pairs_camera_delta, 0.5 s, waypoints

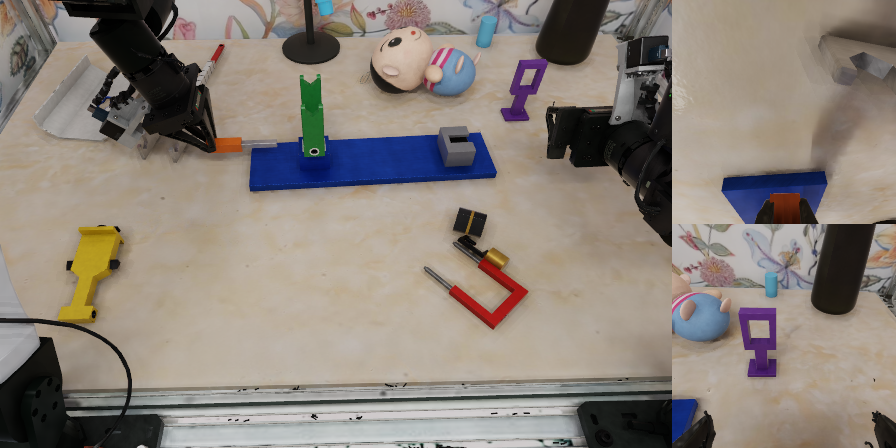R 334 -147 607, -1 -58 82, 100 -4 -2, 93. L -180 -117 648, 34 55 76, -6 -80 60, 14. Camera 481, -1 -63 -77

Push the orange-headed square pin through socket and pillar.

R: position x=+0 y=+0 z=+0 | L: position x=+12 y=+16 z=+12 rotation rx=-2.7 ry=+0.0 rz=-0.6 grip=-14
